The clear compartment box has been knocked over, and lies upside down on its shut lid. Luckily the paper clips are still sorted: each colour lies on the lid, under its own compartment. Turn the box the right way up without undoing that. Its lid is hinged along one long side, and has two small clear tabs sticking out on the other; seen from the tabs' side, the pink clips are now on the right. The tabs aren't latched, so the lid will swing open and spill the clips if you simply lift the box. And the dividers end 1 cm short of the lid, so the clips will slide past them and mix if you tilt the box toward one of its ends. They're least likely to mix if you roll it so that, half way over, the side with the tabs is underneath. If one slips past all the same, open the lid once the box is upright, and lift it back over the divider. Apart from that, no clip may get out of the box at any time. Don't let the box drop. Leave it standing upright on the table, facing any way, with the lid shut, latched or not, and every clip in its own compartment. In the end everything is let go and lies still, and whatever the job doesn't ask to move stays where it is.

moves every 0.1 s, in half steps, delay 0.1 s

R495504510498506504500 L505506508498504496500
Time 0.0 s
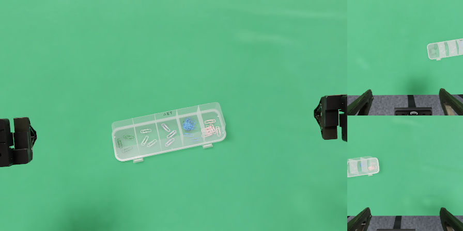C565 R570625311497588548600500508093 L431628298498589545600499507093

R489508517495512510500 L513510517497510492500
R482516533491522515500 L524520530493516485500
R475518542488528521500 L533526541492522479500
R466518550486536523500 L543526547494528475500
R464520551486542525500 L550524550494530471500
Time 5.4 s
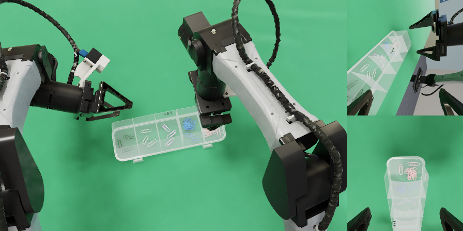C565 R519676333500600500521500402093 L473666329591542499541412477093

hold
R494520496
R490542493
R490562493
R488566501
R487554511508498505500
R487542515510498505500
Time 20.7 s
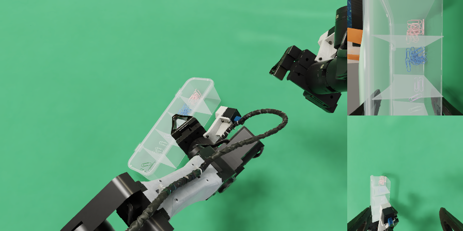C565 R560654339477589540583539461092 L504688329460548578547584472070

L464508497514492531490
L466508495508492523490
L468506494505494516490
L470506494503494514490
L471506492503494514490
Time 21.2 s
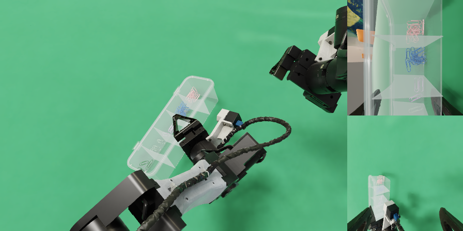C565 R560654339477589540583539461092 L503688329456541580540589477070

L471506492503494514490
L472506494501494512490
L480504497499496510490
L486504497500498506490
L488504497
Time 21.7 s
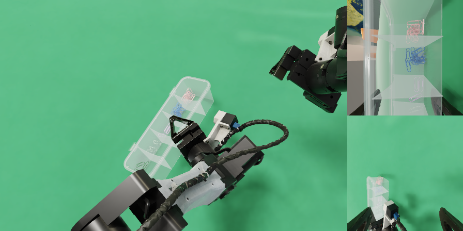C565 R560654339477589540583539461092 L501689329452537580536591479070

L492504497
L496502500
hold
hold
hold
L500502500496500500525
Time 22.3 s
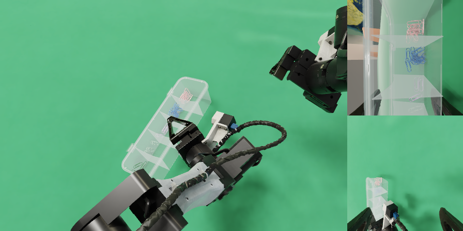C565 R560654339477589540583539461092 L500689328451536580535592480070

L500502500496500500525
L504500502498500498517
L510498503
L510498503
L510498503
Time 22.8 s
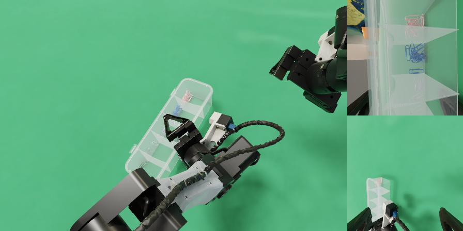C565 R560654339477589540583539461092 L498689328450537578533592478092

L518494497
L527492492
L539490485
L548490480504500496500
L558488472506502496500
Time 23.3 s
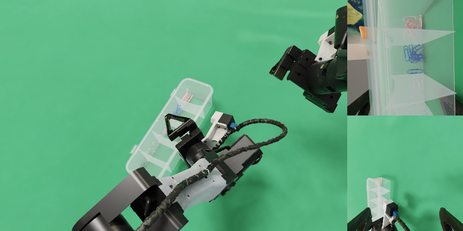C565 R560654339477589540583539461092 L501689328450539577534591476093

L557486468508500497500
L550474470508498499500
L544462471508498499500
L534436472501498488500
L524418474496498476500
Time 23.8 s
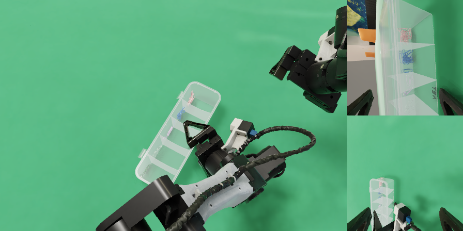C565 R560654339477589540583539461092 L512687323452541577536590474093

L510402473490498467500
L504382470489498459500
L500372472491498455500
L494380473491498457500
L486404477492498467500
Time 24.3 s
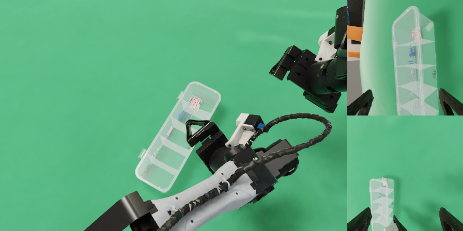C565 R560654339477589540583539461092 L512672317462559571554577465093

L484422479494498473500
L489444487499498482500
L496456494503498486500
L500464500507498490500
L502464504509498493500
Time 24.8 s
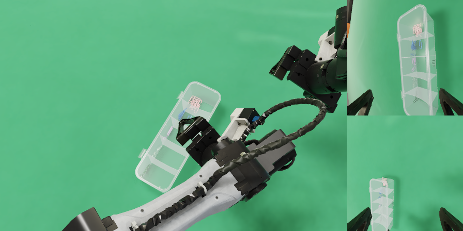C565 R560654339477589540583539461092 L510667314467567566559569459093

L502462506513498491500
L501460508513498491500
L501462508513498493500
L501470508510498495500
L501480508508498497500
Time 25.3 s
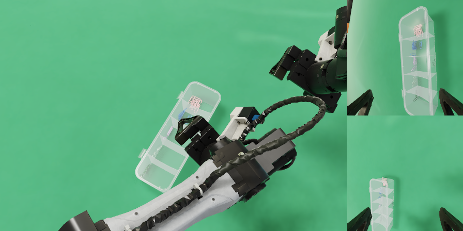C565 R560654339477589540583539461092 L510663314469567567562568461093

L500492506506498500500
hold
hold
hold
hold
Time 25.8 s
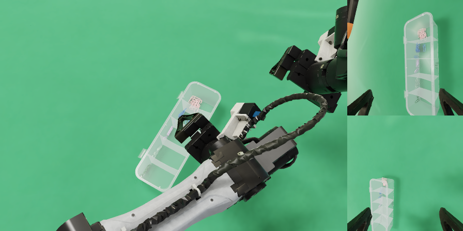C565 R560654339477589540583539461092 L510662315468565569562569464093

hold
hold
L502504498
hold
hold
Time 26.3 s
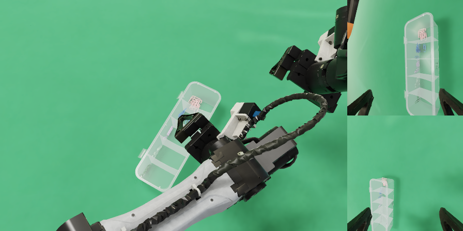C565 R560654339477589540583539461092 L510662315468565569563569464093

hold
hold
hold
hold
hold
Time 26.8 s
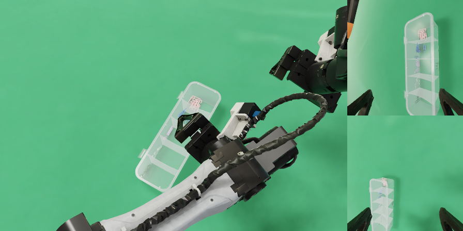C565 R560654339477589540583539461092 L510662315468565569563569464093

hold
hold
hold
hold
hold
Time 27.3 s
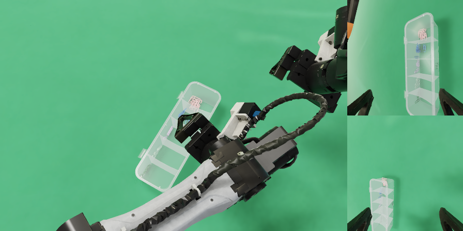C565 R560654339477589540583539461092 L510662315468565569563569464093

done
